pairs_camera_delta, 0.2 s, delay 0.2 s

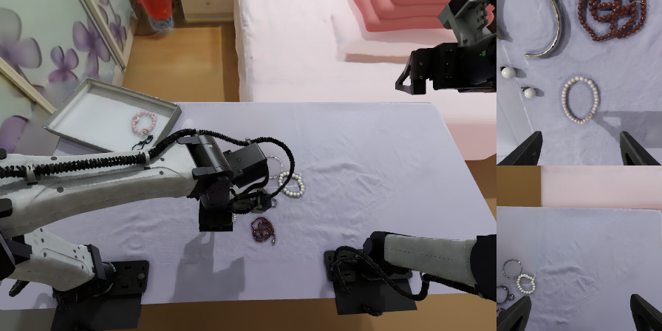R 326 -150 433, -3 -5 100, 100 -4 3, 94. L -68 109 563, -3 46 89, 2 89 -46, 72. Camera 617, 3 -45 -89

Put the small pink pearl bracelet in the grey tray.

R: position x=+0 y=+0 z=+0 | L: position x=+1 y=+1 z=+7 rotation rx=-0.2 ry=-1.4 rz=-1.5 grip=+1
